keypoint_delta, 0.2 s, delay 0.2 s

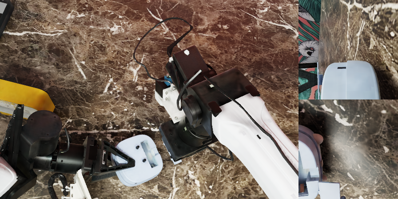R 58 683 124, -21 97 -12, 88 24 41, 1. L -48 709 90, 94 33 -8, -33 93 -15, 38. Camera 754, 0 95 31, 100 0 0

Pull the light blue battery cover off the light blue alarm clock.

R517506474574512537567499534 L498504499503490502494521499
